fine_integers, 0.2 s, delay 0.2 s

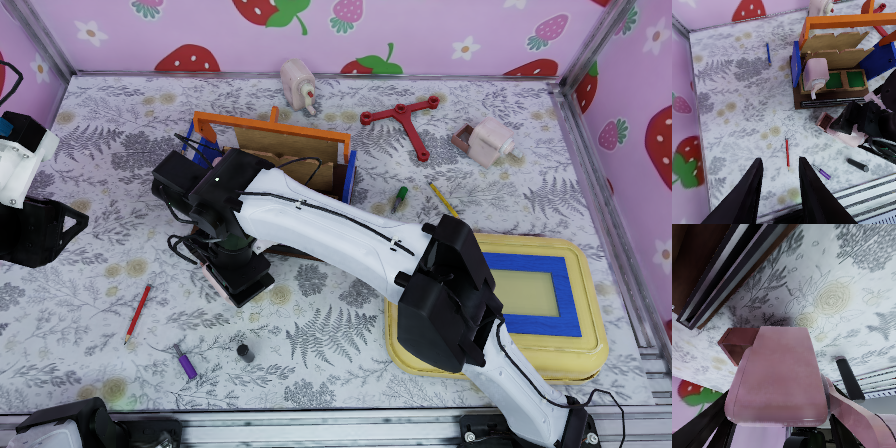R 227 146 89, -9 25 -96, -74 -67 -10, 78. L 248 315 244, 55 -15 -82, -27 -96 0, 35. Camera 0 -3 696, 47 -3 -88, -2 -100 3
22711,14554,8926,-26918,11759,2737,7826,24836,31476,24415,28940,-3996,9156,3488

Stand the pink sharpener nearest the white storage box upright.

21464,14061,7952,-26936,12572,4059,3668,24836,31476,24415,28940,-3996,9156,3554
